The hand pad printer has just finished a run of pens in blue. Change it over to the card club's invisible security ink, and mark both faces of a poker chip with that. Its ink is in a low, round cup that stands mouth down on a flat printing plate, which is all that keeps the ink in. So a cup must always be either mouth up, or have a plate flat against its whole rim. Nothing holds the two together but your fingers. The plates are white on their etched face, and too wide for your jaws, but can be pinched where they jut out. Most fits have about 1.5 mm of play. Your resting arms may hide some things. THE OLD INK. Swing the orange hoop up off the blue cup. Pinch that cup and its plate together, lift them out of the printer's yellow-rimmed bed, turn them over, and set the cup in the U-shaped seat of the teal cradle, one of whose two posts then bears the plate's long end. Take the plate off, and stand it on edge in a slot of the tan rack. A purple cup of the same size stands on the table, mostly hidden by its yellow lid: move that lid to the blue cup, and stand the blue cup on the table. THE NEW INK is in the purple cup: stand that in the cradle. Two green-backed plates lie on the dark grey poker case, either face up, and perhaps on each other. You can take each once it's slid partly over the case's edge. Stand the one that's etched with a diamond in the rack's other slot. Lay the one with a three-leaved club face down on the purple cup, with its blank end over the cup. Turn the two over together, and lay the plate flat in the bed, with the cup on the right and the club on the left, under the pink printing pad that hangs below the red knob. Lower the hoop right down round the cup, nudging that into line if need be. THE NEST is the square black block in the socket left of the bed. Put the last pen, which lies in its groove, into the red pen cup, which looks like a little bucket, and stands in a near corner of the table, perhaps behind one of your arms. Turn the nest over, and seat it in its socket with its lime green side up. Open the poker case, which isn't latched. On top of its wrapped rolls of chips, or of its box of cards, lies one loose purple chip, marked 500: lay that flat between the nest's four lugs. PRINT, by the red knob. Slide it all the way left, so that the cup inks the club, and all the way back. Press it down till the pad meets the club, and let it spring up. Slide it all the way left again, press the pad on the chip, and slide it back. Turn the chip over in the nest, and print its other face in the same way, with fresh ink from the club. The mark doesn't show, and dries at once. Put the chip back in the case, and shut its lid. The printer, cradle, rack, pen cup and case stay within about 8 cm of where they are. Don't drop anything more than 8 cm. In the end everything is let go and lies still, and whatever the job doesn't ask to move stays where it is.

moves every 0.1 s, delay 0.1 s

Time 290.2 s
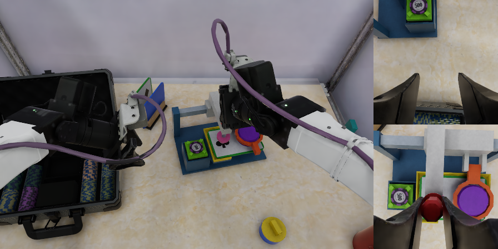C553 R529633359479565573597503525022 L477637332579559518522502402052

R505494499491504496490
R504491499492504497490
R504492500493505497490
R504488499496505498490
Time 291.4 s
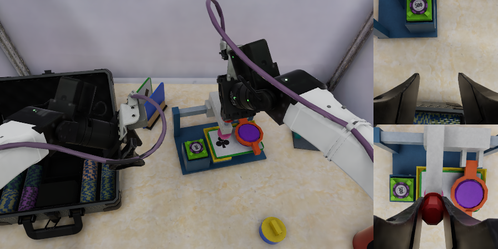C553 R529629359482573566597502524022 L477637332579559518522502402052

R456492490502503501490
R450493490503502502490
R450494490503501503490
R457495491503501503490
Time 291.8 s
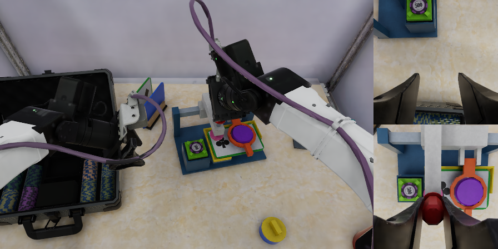C553 R522629358485574566598500522022 L477637332579559518522502402052

R463495493503501503490
R466495493503501503490
R468496494503501503490
R470496494503501503490
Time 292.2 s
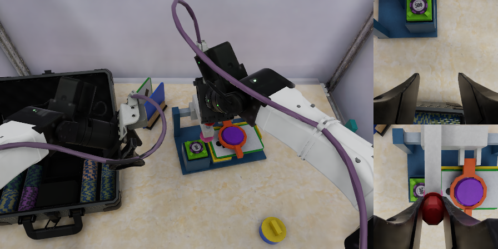C553 R516629356485573566598500521022 L477637332579559518522502402052

R471496494503501503490
R473496495503501503490
R475497495502501503490
R476497496503501503490
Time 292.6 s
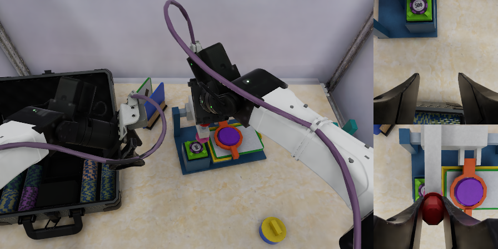C553 R513629356485573566598500521022 L477637332579559518522502402052

R480497496503501503490
R483497497503501503490
R483497497503501503490
R483497497503501503490
R483497497503501503490
R483497497503501503490
R484497497503501503490
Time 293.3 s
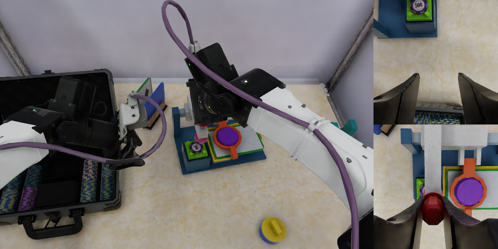C553 R512629355486573566598500521022 L477637332579559518522502402052

R486497498502501503490
R490497499
R495498499
R496498500
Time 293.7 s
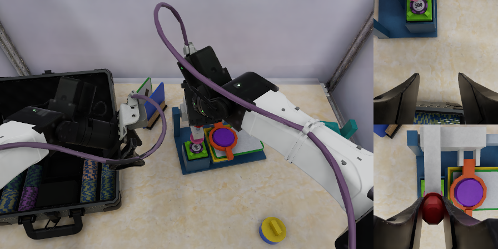C553 R510629355486572568598500520022 L477637332579559518522502402052

R496498500
R496498500
R496498500
R496498500
R496498500
R496498500
R496498500
R496498500
R496498500
R496502499
R496506499
R496517499
R495527498
R494539498
R494550498499498501490
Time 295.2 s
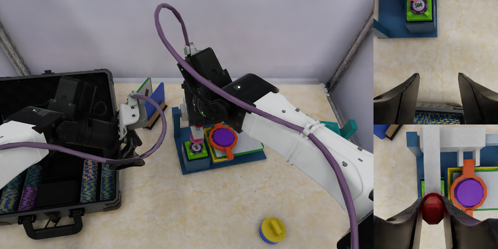C553 R510629355487570570598500518022 L477637332579559518522502402052

R493558497497497500490
R492562496497496500490
R492557496496496500490
R492559496495495500490
